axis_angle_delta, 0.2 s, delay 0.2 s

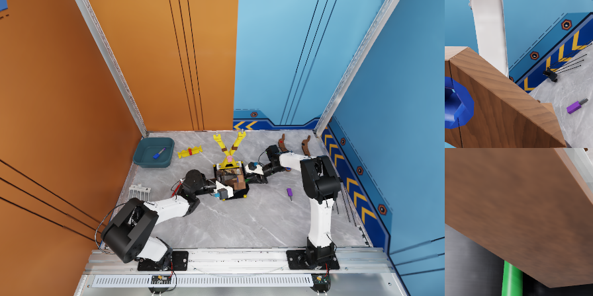R 359 -73 38, -12 82 -55, 99 15 2, 34. L 237 -11 228, 12 -99 4, -66 -11 -74, 48. Camera -129 51 876, 64 1 -76, 0 -100 -1

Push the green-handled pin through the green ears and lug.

right position: 0.0 0.0 -0.6; rotation: -0.71 0.69 -0.15 0.9; gripper: 3.4
left position: -0.1 0.0 -1.1; rotation: 0.41 0.91 0.03 3.3; gripper: 4.7
